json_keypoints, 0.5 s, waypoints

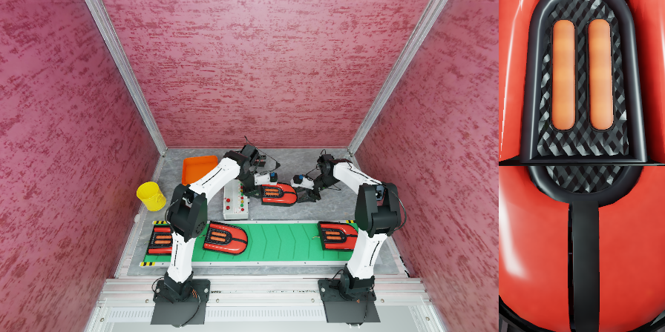R 356 -165 101, -6 65 -75, 100 3 -5, 50. L 353 17 138, -1 -44 -90, -100 -2 2, 40. Camera -120 67 892, 64 -1 -77, -1 -100 1
{"right": {"points": [363.2, -244.0, 191.8, 321.3, -166.3, 103.2, 391.3, -164.5, 99.5]}, "left": {"points": [354.2, 69.6, 246.5, 323.7, 16.6, 139.0, 383.2, 17.9, 138.0]}}

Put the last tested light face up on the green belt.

{"right": {"points": [279.7, -230.4, 204.3, 243.0, -147.0, 118.7, 313.0, -144.3, 120.0]}, "left": {"points": [274.6, 63.6, 249.8, 246.4, 2.0, 146.3, 306.3, 1.2, 147.8]}}
